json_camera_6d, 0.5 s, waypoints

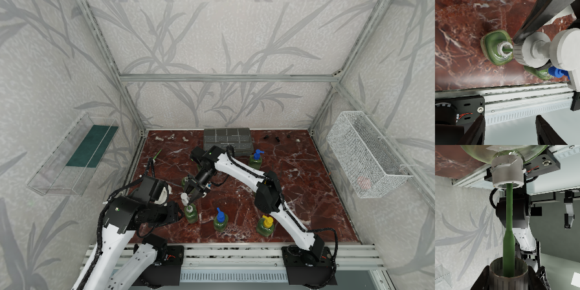R -125 222 722, -59 78 -18, 75 46 -47, 32. L -154 264 660, 38 41 83, 90 -35 -25, 47. Camera 886, -1 -64 -77
{"right": {"position": [-0.125, 0.222, 0.722], "rotation": [0.286, 0.415, 0.864, 0.752, 0.461, -0.471], "gripper": 0.032}, "left": {"position": [-0.154, 0.264, 0.660], "rotation": [-0.186, -0.845, 0.501, 0.905, -0.346, -0.248], "gripper": 0.047}}

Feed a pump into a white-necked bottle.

{"right": {"position": [-0.125, 0.220, 0.718], "rotation": [0.280, 0.403, 0.871, 0.750, 0.475, -0.461], "gripper": 0.000}, "left": {"position": [-0.154, 0.264, 0.660], "rotation": [-0.184, -0.844, 0.503, 0.905, -0.345, -0.248], "gripper": 0.046}}
